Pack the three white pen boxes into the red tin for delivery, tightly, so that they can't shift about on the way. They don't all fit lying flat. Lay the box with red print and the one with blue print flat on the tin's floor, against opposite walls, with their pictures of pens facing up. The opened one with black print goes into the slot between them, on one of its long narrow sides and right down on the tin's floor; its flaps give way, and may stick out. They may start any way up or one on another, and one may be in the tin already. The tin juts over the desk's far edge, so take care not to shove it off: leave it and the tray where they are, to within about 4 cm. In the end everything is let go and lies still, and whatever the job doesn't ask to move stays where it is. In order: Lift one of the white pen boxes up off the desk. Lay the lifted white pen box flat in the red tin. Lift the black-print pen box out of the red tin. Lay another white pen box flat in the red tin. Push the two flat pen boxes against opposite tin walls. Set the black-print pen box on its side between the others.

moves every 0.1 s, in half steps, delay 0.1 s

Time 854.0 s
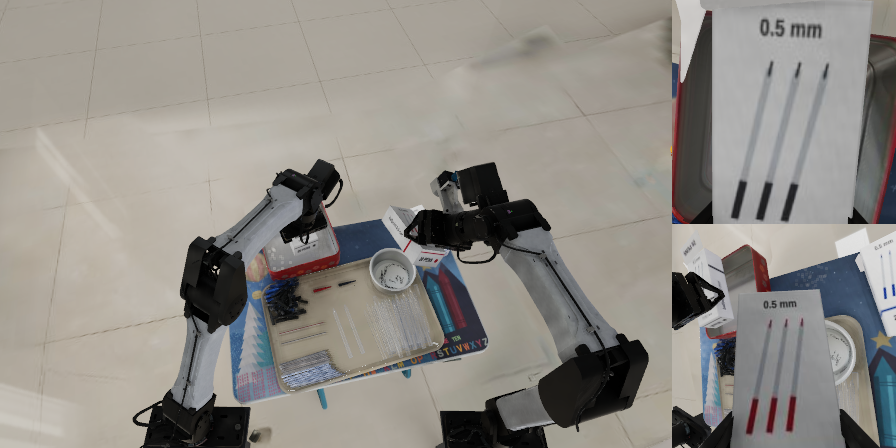C557 R544684366451579536587547515062 L476718391486597521590504543062

L457402469506510500490
R480506506504500498490 L445402464510512497490
R461512511506500496490 L436412457510514497490
R447518516509500493490 L430426454510516497490
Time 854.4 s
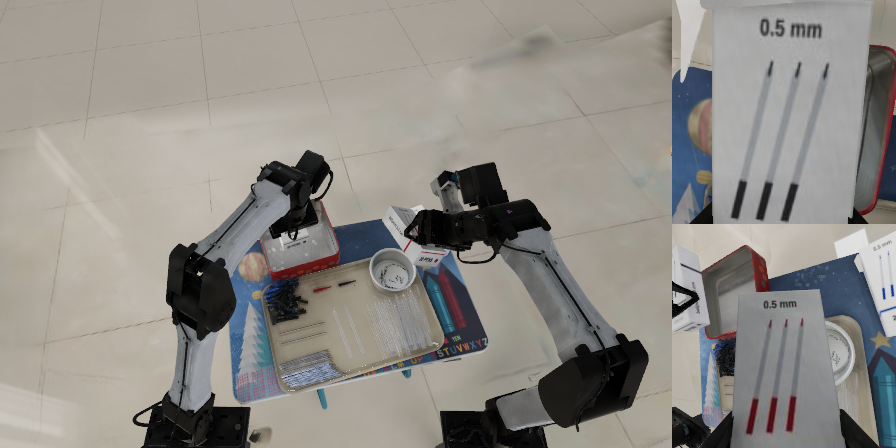C557 R543684366452579537587546516062 L469707385486597522592505539062

R430526522511502491490 L430430458512518495490
R426530530515504489490 L433432461514520495490
R424534532515506489490 L437434465514522495490
R425536536517508489490 L439434467516524495490
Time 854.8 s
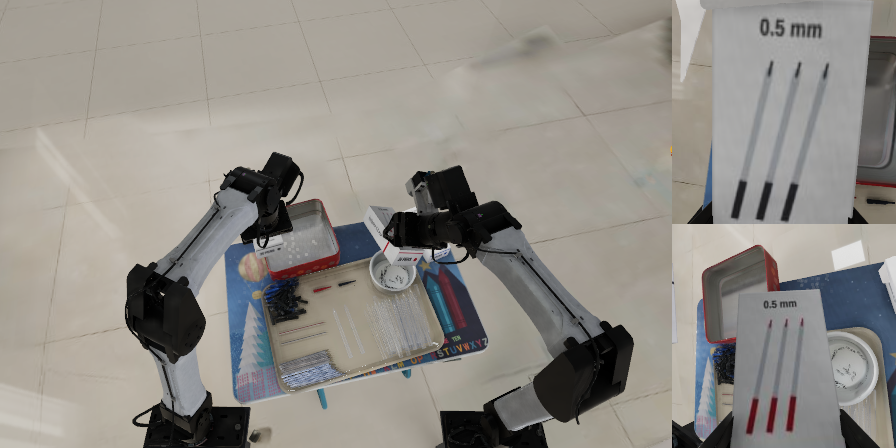C557 R530687369454580540589540522062 L456700377487596524594505533062

R425534538517508489490 L439436467516524495490
R423528538519508488490 L439438465516524495490
R421522541521508488490 L441438465516524495490
R419512543525508490490 L441440465516526495490
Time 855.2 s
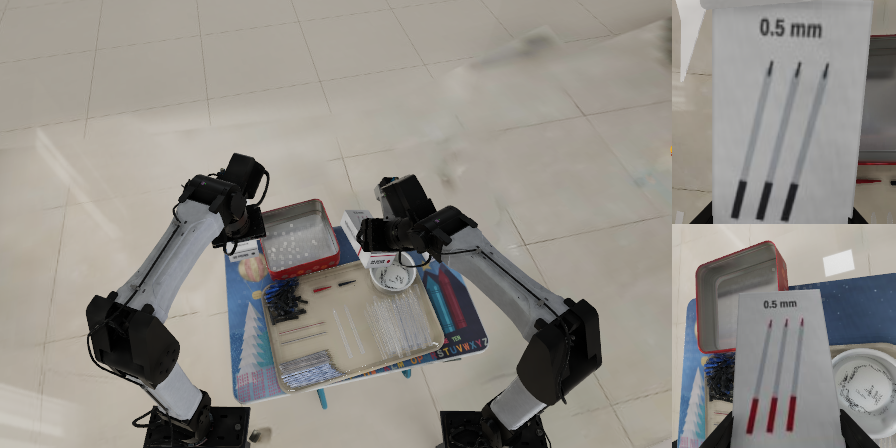C557 R517695371460581542592531525062 L445693371489596528597503526062

R421504545525508492490 L443442465514526495490
R421504545525508492490 L451448466514526495490
R419508545525510492490 L459454465512524497490
R421510541525508492490 L465458467510524497490
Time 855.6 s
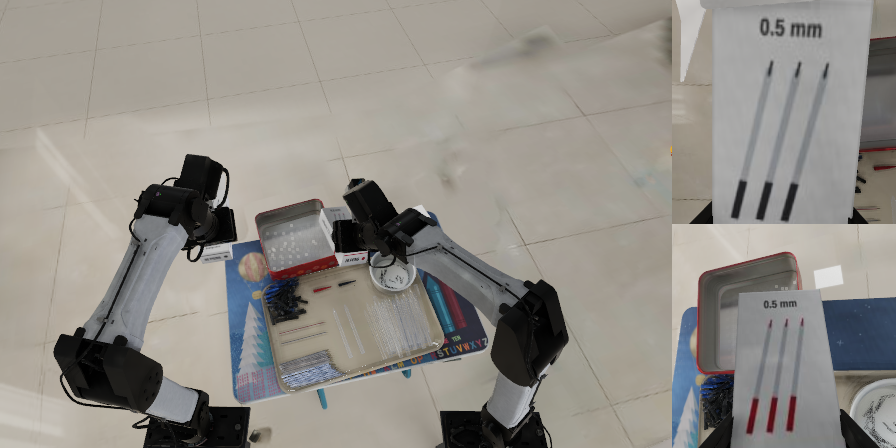C557 R503699376465580549593523529062 L435686366493594532598501519062

R421512539525508490490 L480468478510520497490
R421510539523508490490 L495476488510514495490
R421508539525508490490 L508482495510512495490
R421510537525508490490 L510484497510508495490
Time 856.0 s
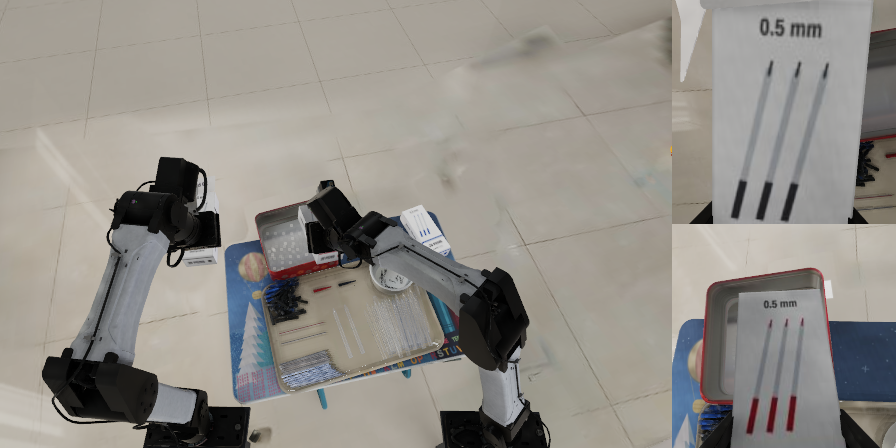C557 R489703381469577556594515531062 L431684363494594532599502513062

R430512532523508490490 L508484497510506495490
R438510531521508490490 L506482498510504495490
R452506526517508491490 L506482500510504495490
R464504521515508491490 L506482500510504495490
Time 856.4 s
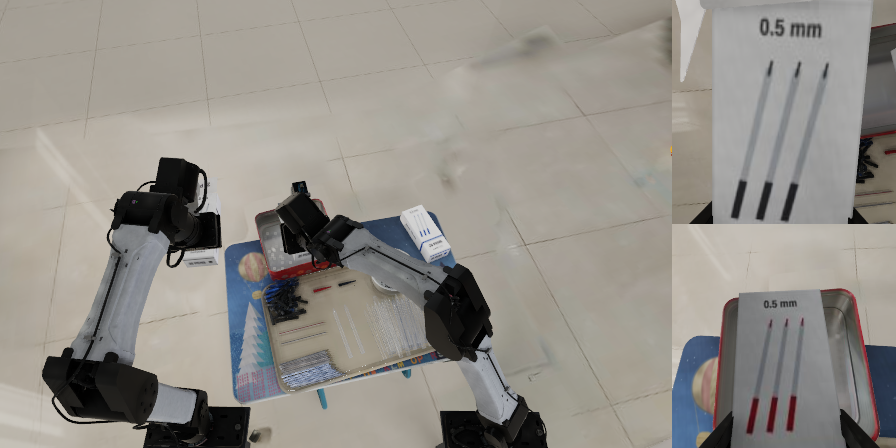C557 R477706385472573562594509532062 L432685363494595532599502512062

R475504514513508491490 L506480500512504495490
R483506509511506491490 L506480502512504495490
R487508507509506491490 L506480502512504495490
R487508507509504491490 L506480502512504495490
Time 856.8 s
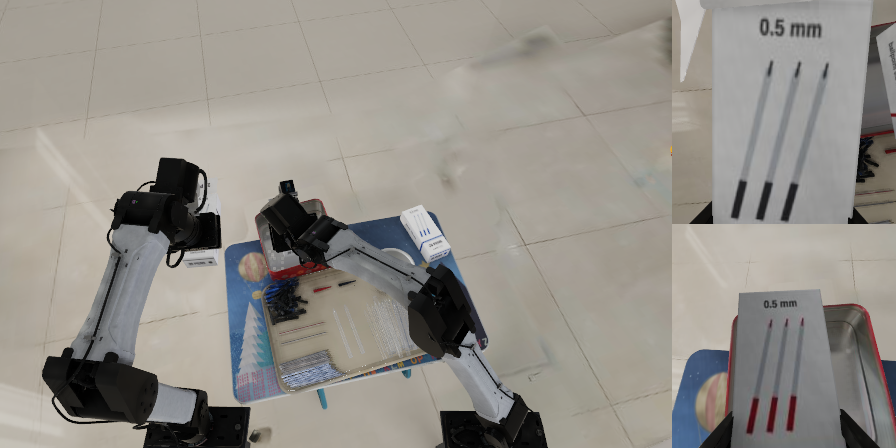C557 R473706387474572565595506531063 L432685363494595531599502512062

R486506505509504491490 L506480502512504495490
R486506503507504491490 L506480502512504495490
R486506503507504491490 L504482502512502495490
R490504503507504493490 L502486504508502497490
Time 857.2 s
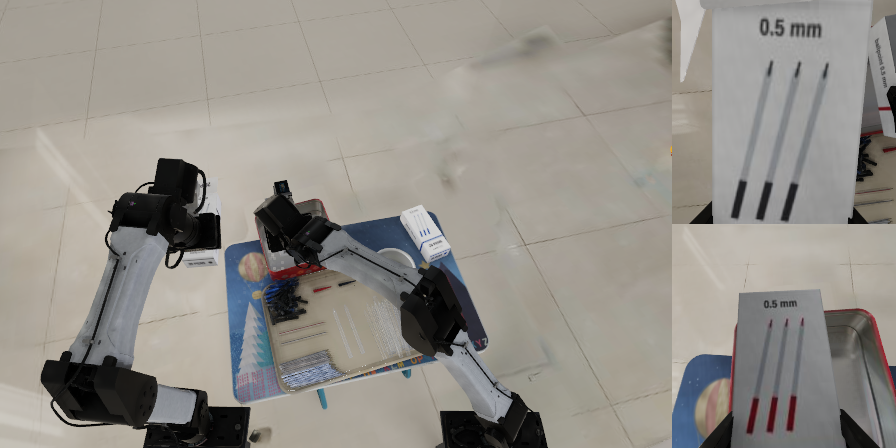C557 R470707388475571566595504531063 L432683362496594534599500511062

R498506500507504493490 L502494506
R502504498505504494490 L503498508
R502504500505504494490 L501498508
R502504498505504494490 L501498508
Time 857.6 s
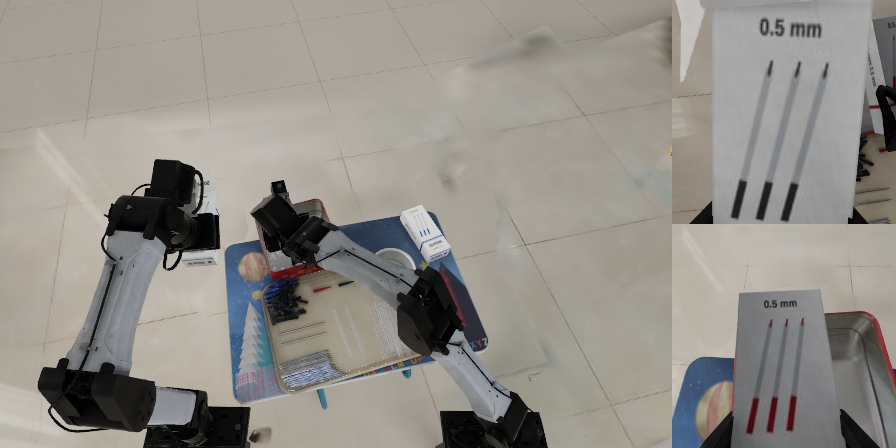C557 R469707388476570567595503531063 L432682362496594535599500510062

R500502498505504494490 L501498508
R500502498506502496490 L501498508
R500502498506502496490 L501498508
R500504498506502496490 L501498508
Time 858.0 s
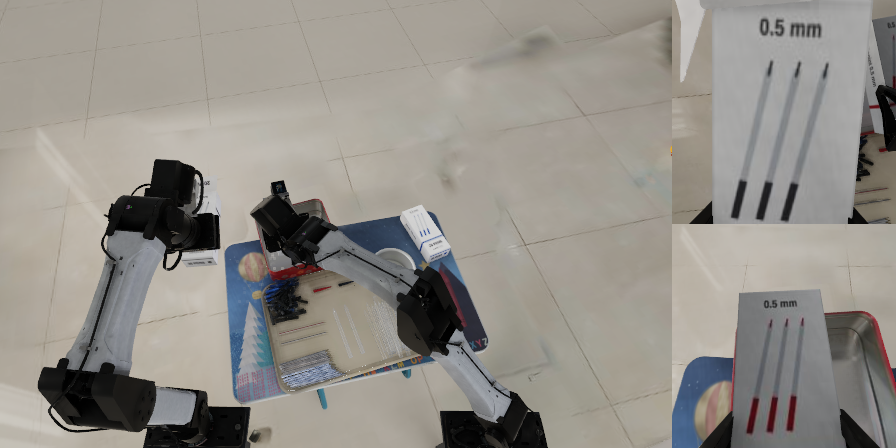C557 R469707388476570567595503531063 L432682362496594535599500510062

R500502498506504496490 L501498508
R500504498506504496490 L500498506
R500502498506504496490 L500500504
R500504498504504496490
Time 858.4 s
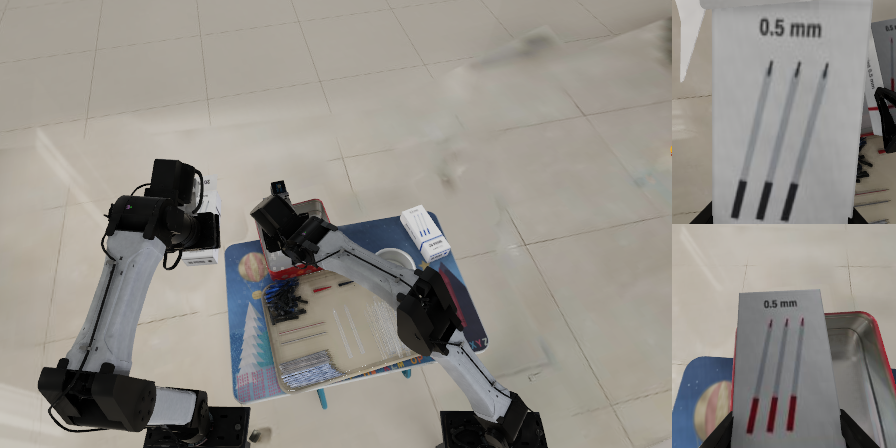C557 R469707388476570567595503531062 L432682363497593536599500510062

R500504500504504496490
R500502500504504496490
R500502498506502496490
R500504498506504496490
R500504498506504496490
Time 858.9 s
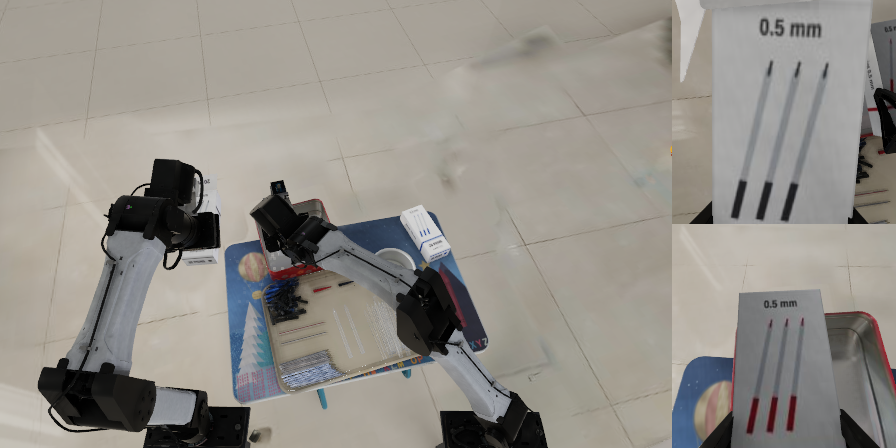C557 R469707388476570567595502531062 L432682363496593536599500510062

R500504498506504496490
R500504498506504496490
R500504498504504496490
R500504498504504498490
R500504498
R502504500
R502504500
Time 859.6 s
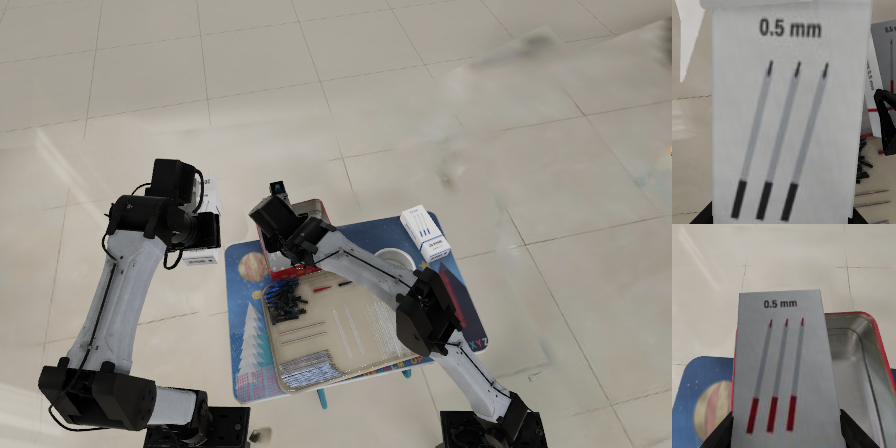C557 R469707388477570567595502531062 L432682363496593536599500510062

R502504500
R496534502504502496490
R492562505504502494490
R492564505504502494490
R492582503502502494490
R492588503
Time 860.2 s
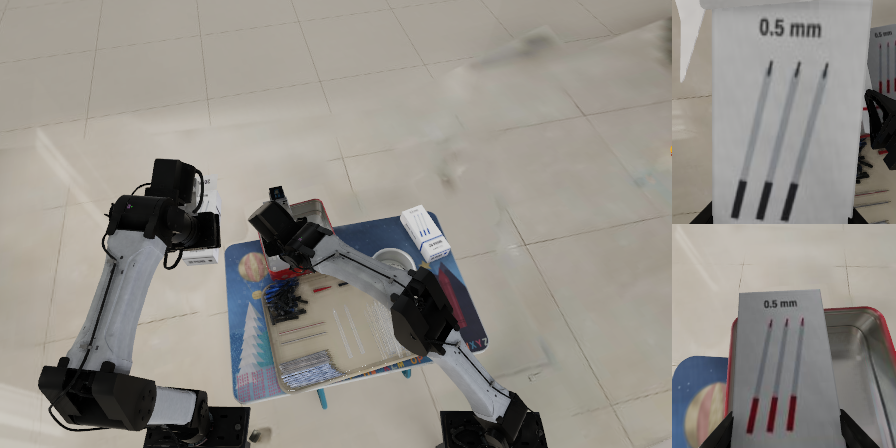C557 R468715388479571567595500530062 L432682363496593536599500510062

R492564505
R492564505
R494566502
R496562500
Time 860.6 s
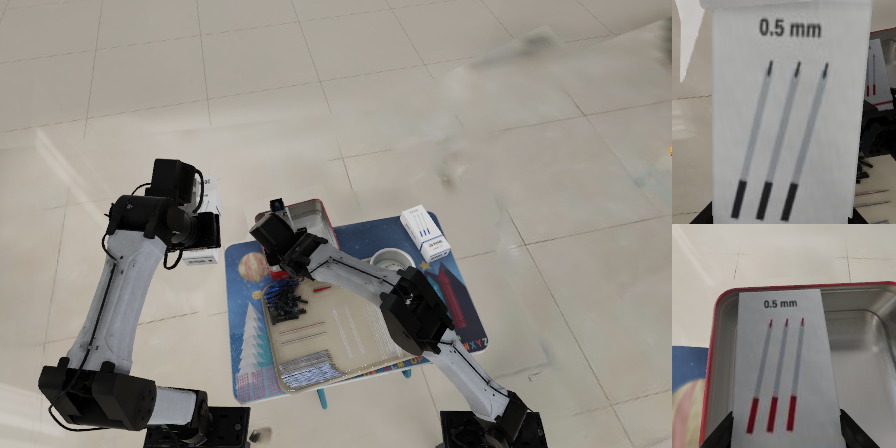C557 R468725388479571567595499530062 L432682363496593536599500510062

R498562498
R498554498
R498546498
R498532498
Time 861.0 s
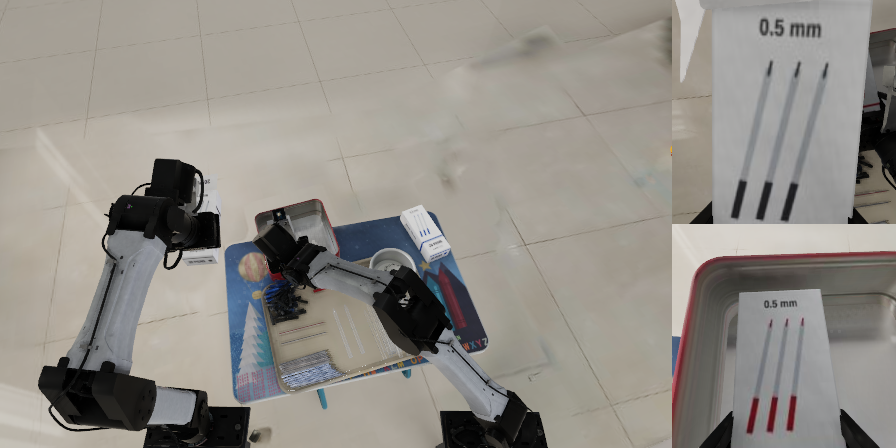C557 R468732388479570568595499530062 L432682363497593536599500510062

R500532494
R501530492
R501530492
R503528492496500496514
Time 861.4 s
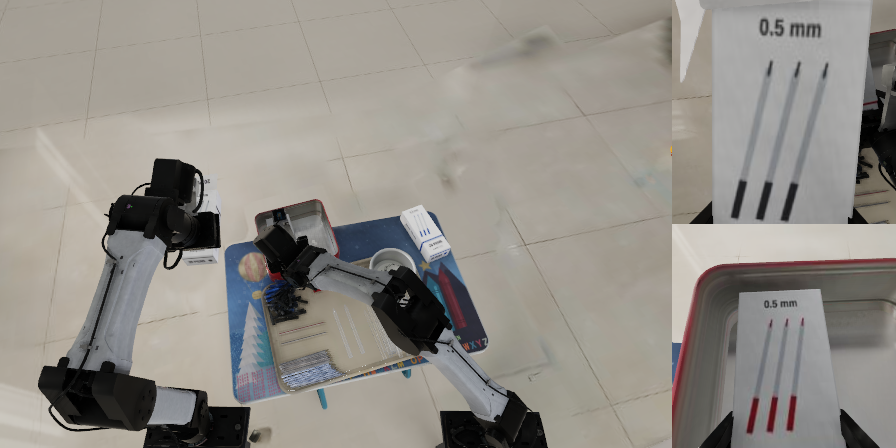C557 R467732389478568570595500530062 L432682363497593536599500510062

R503528490496500496508
R503528490496498496507
R503528490496498496500
R505530490496498494500
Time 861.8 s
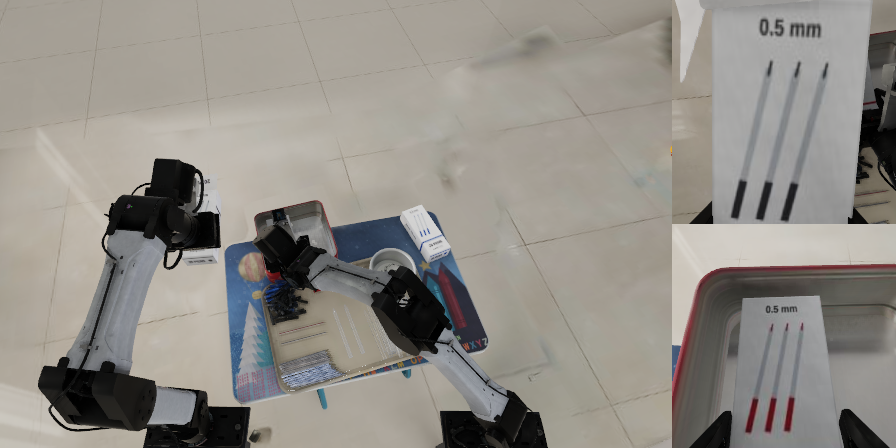C557 R467732389478568570595500530071 L432682363497593536599500510062

R507530487494498495500
R507530487494498495500
R507504487494498495500
R507476487494498495500
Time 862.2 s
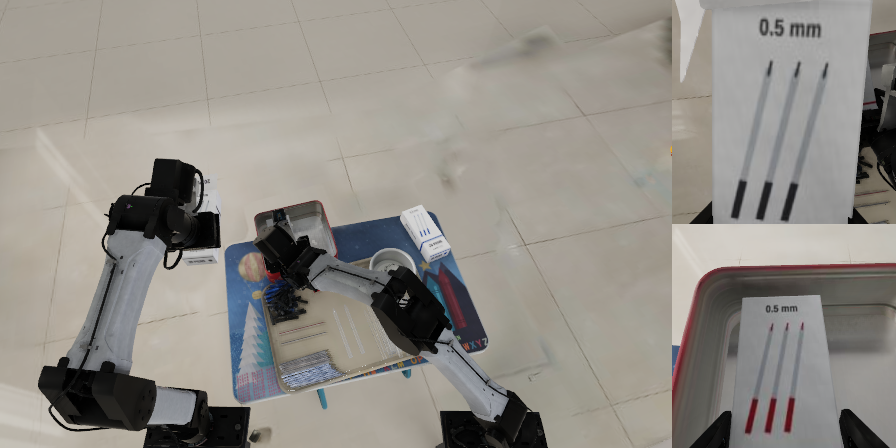C557 R467733389478568570595500530071 L432682363497593536599500510062

R507452489494498495500
R505426490496498494500
R514430505
R527446516496496496500
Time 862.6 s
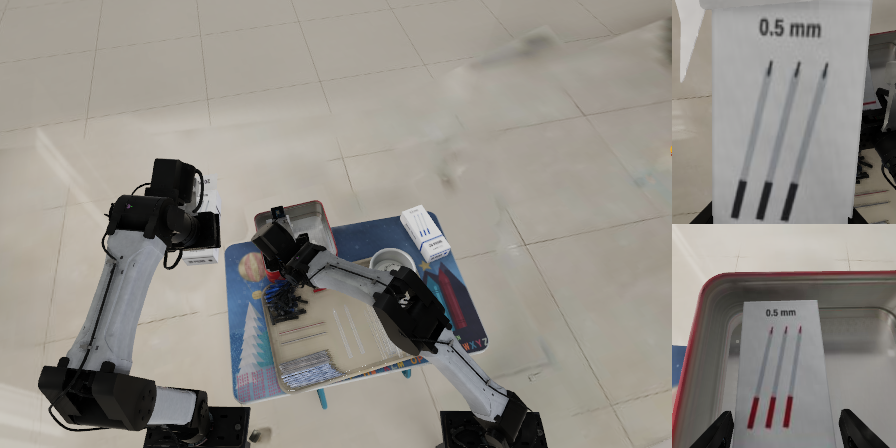C557 R467728389479569570595499530071 L432682363497593536599500510062

R540462523494494496460
R543466531494494496460
R541464531494494498460
R532464521496494500468
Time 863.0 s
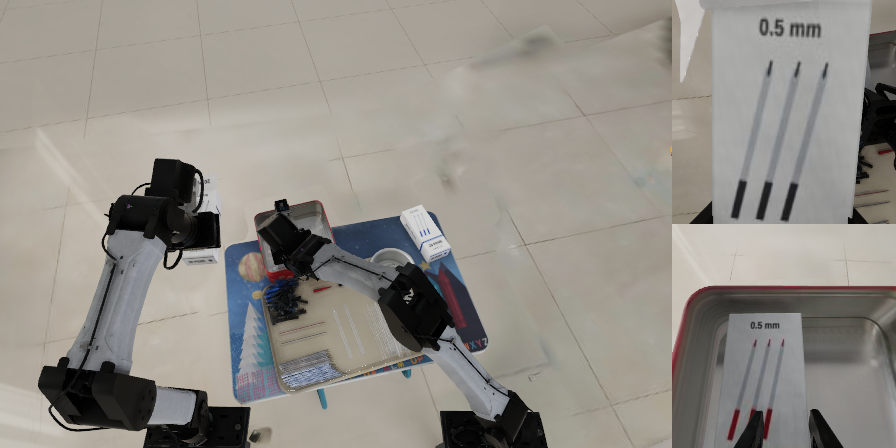C557 R472728394481571568595497530023 L432682363497593536599500510062

R519462511496492502477
R512462505496492502500
R513462507496492502500
R517464509496494502500
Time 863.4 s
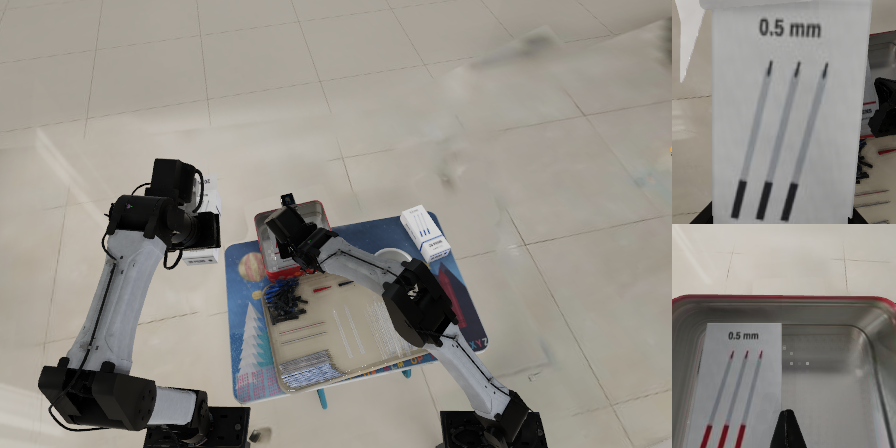C557 R474728396479572567595497532000 L432682363497593536599500510062

R521464512498494502500
R519462512
R515462507
R510462501
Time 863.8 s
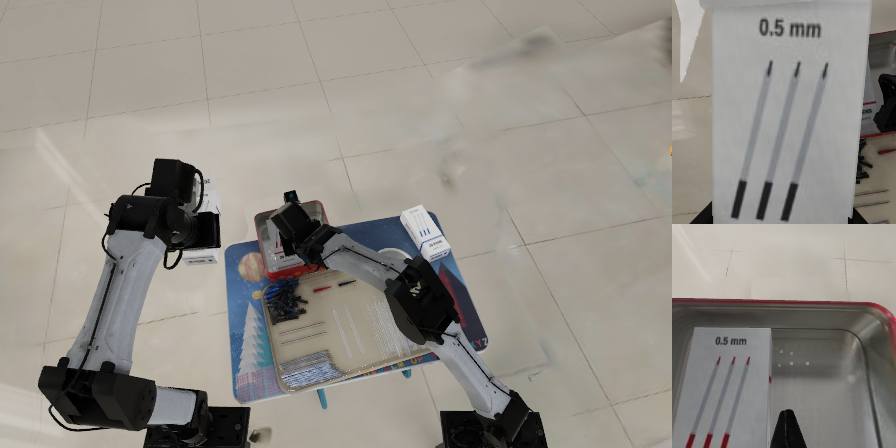C557 R476728398479572566594497533000 L432682363497593536599500510062

R506464498
R506464498
R506464498
R506464498
R506464498
R506464498
R506464498
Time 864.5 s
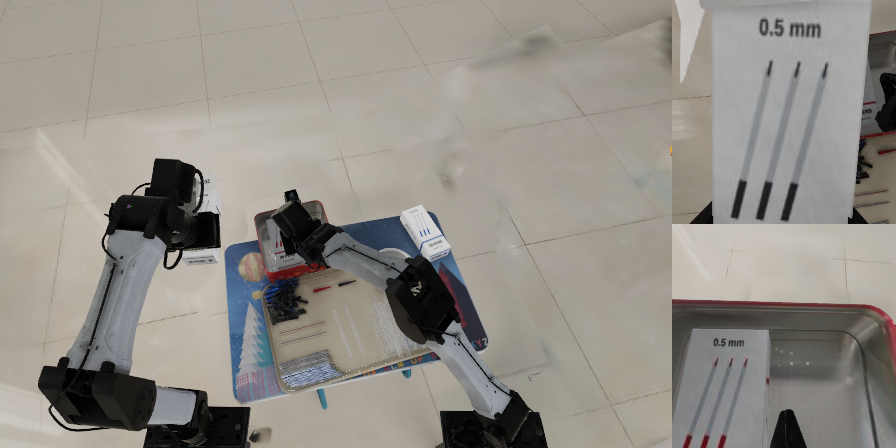C557 R476727398478572566594497534000 L432682363497593536599500510062

R508468497
R508484497
R508502497
R510512495494500495500
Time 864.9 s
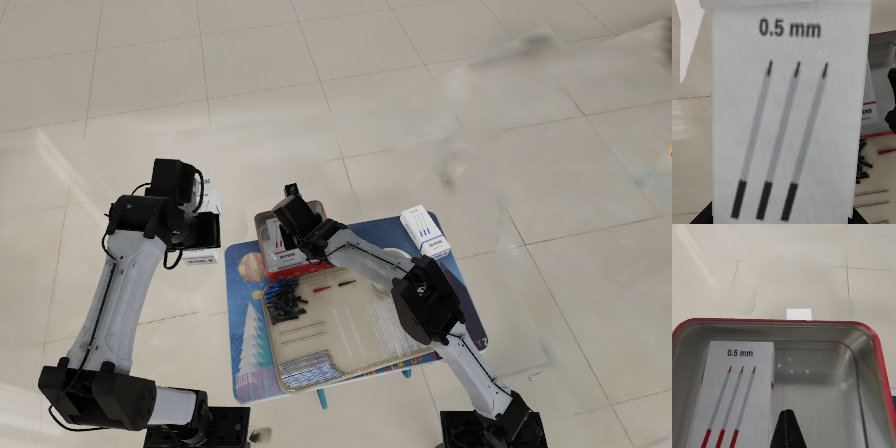C557 R475722398476570567594499534000 L432682363497593536599500510062

R510514495494500495500
R508512495496500496500
R506508498
R504508500
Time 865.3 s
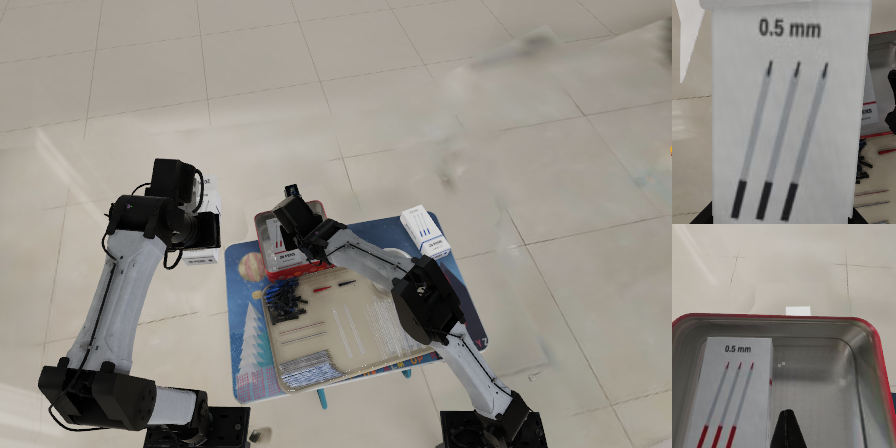C557 R476722398477571566594499534000 L432682363497593536599500510062

R506508500
R504508500
R504508500
R504508500
R504508500
R504508500
R504508500
R504508500
R504508500
R504508498
R504508498
R502506498
R504524496496500498500 L498502504508506503490
R505542492 L497506508515514509490
R505560492 L493510511523522516490
R504568494 L489510513530528520490
R498562500 L488504519536532523490
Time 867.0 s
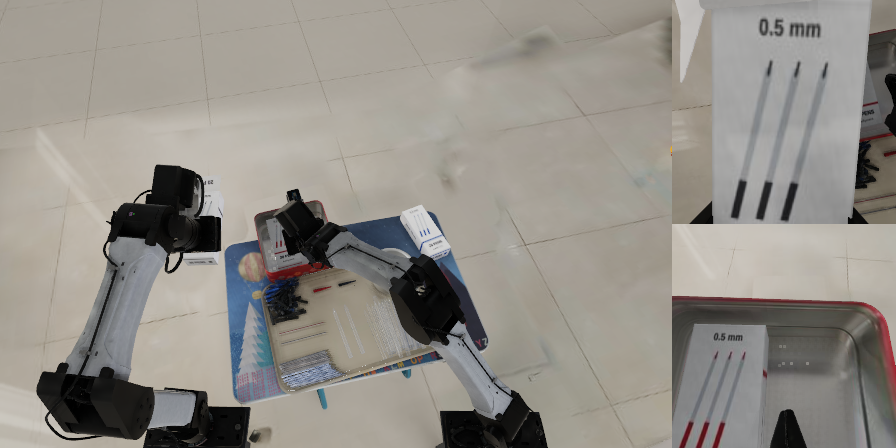C557 R478728397478573564594498535000 L432685363496591542600503502062

R494562504 L486500527540534525490
R496558502 L486500531542536527490
R498552502 L489498533544536527490
R496550498 L491496535544538527490
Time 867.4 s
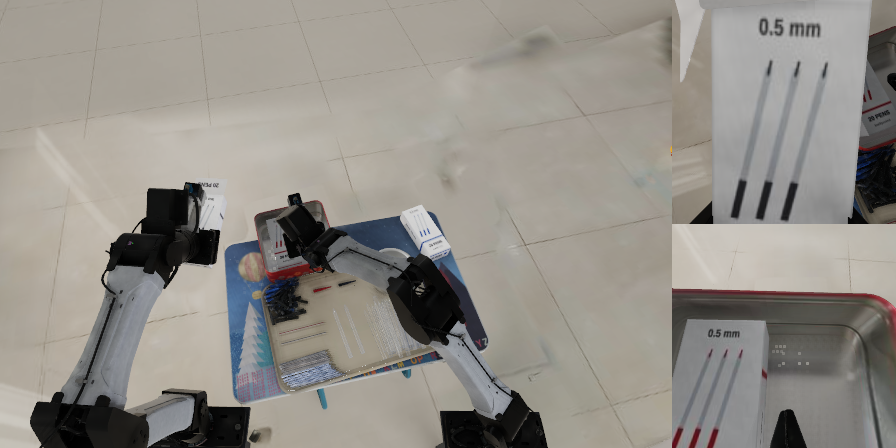C557 R477730397476571566594499535000 L429689364494583556598515488062

R494548496496500496500 L495490537546538526490
R492548495494500495519 L497488536546540526490
R485546493496500494519 L501486536546540526490
R483538493496500496533 L501484534548542526490
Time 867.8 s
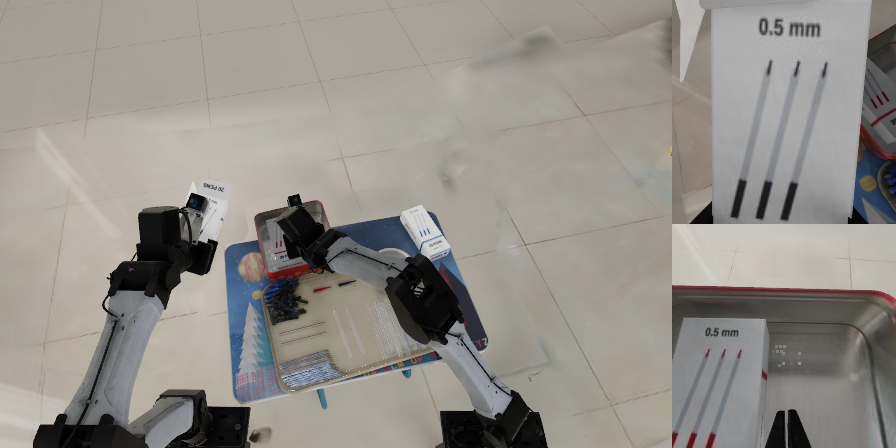C557 R476732398476571566594499535017 L427692366496572569593529476062

R485536493496500496520 L503484534548542526490
R487538491496500496520 L505482534550542526490
R489540489496500496510 L507478534550544526490
R491542487494500496506 L509476531550544526490
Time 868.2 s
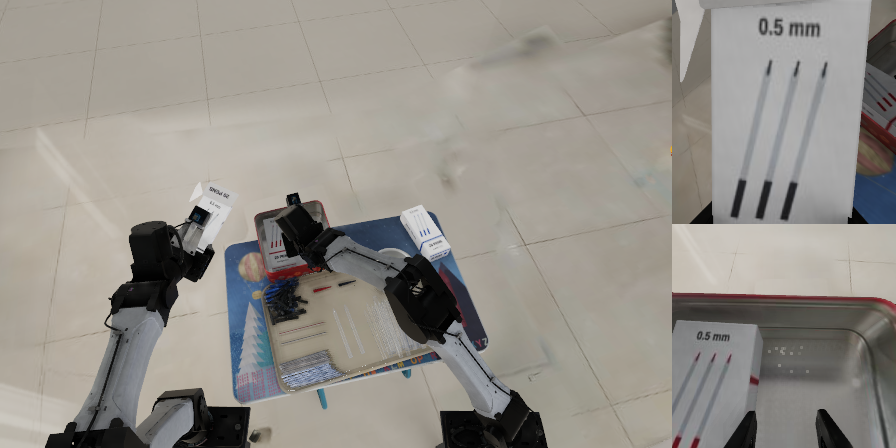C557 R476731398477571567594499534045 L425696369501560580584543467062

R491542487494500496500 L510472529552544526490
R489512487494500496491 L512472527552546526490
R489482487494500496491 L514476525550546526490
R489482487496500496494 L516476521540536521490
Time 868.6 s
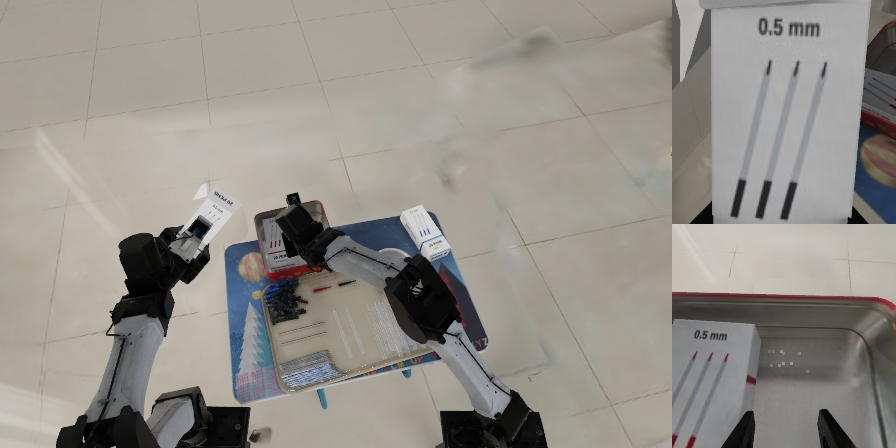C557 R476729398477571566594498534038 L423697372510545589573558463062

R491464489 L519478516538534519490
R497452486494500496500 L519478512538534519490
R495434488 L513484511536532517490
R521434488498500500540 L513490509536532517490
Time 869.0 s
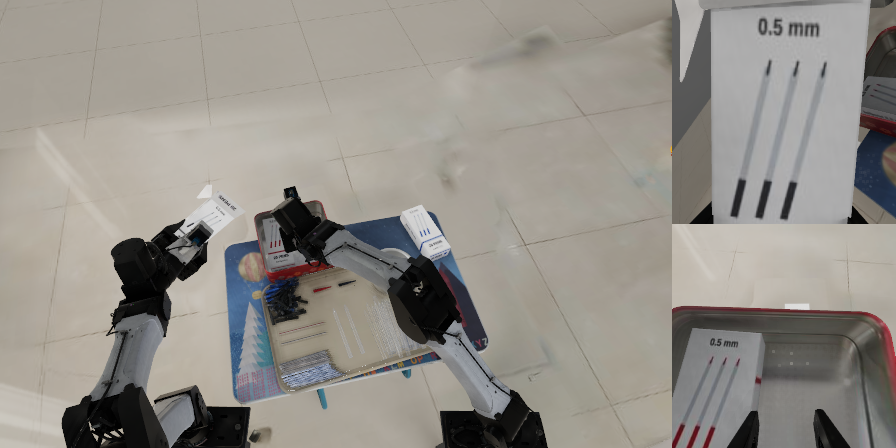C557 R475722399477572565594498535038 L423697374518535592563568462062

R551450486498500498540 L515490507536534519490
R563466485496498498539 L514488505534532519490
R574470494498498500518 L514488503534532519490
R578478502502496502510 L516488503536534519490
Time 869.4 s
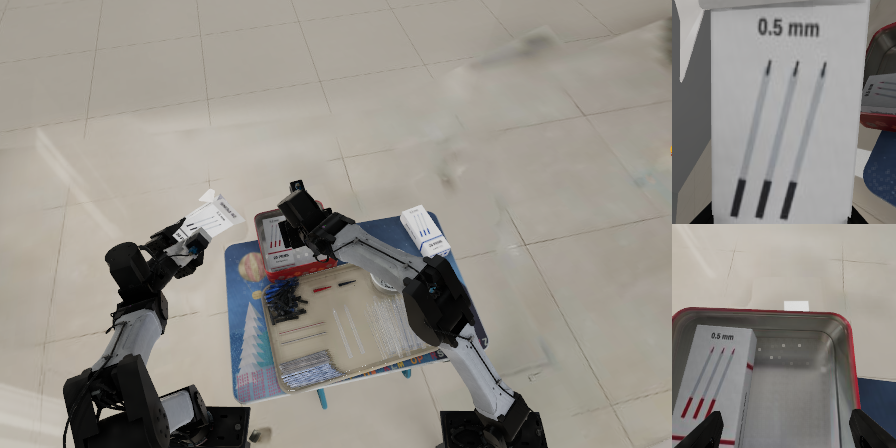C557 R483716396478574564594498535093 L422698376526525593554576464062

R576488498 L516492501534532519490
R572486500504494504500 L516496499532532519490
R566480503506494505500 L516494495534532519490
R568478502506492505500 L516494495534532519490
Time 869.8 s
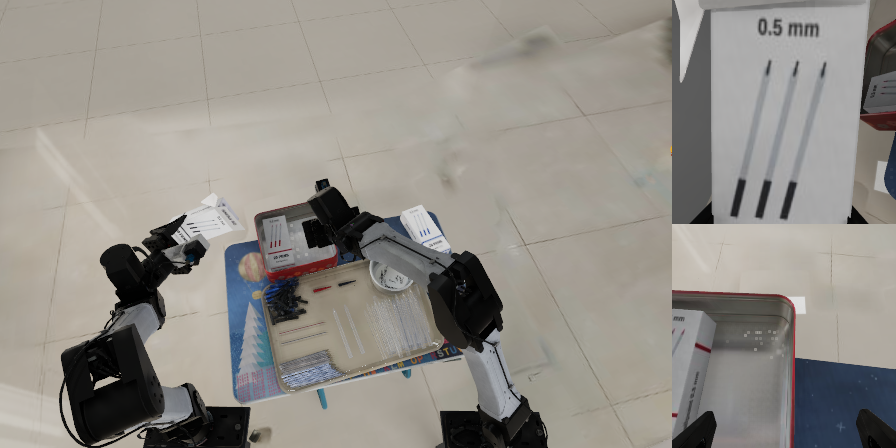C557 R499716395479575563594497535093 L421699378536516592544584468062

R572478502506492505500 L516494495530530518490
R572480502506492505500 L515490493528528518490
R570482502506492505500 L514486495527526516490
R570484500504492506500 L512484495523520512490
